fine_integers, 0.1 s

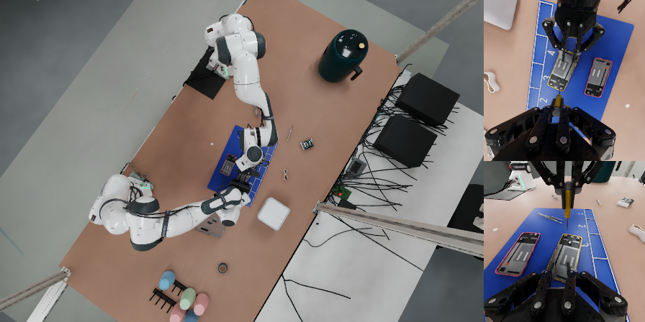R 483 -85 20, -18 69 -70, 97 26 0, 30. L 470 30 112, -3 3 -100, -94 -34 2, 14. Camera 513 -136 1423, -7 10 -99, 84 54 0
48262,-8529,1985,-14900,-19350,-6223,3022,47037,3009,11181,-25687,17979,611,1445

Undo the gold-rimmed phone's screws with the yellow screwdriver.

48216,-8677,1592,-14956,-19390,-6173,2994,47579,907,12493,-29089,11899,313,0
